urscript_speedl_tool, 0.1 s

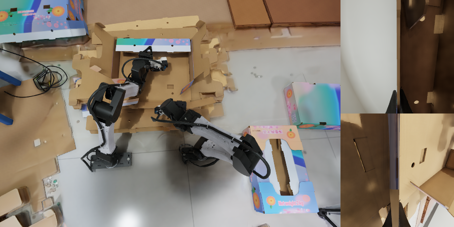R 68 887 388, 3 70 71, 0 -71 70, 3. L -82 817 680, 23 2 97, 0 100 -2, 3. Camera 1017, 3 93 36, 100 -3 0

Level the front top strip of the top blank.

speedl(in_tool([0.000, 0.000, 0.000, 0.00, 0.00, 0.00]), a=5) # right
rq_move(255) # right
speedl(in_tool([0.000, 0.000, 0.000, 0.02, 0.00, 0.02]), a=5) # left
rq_move(255) # left
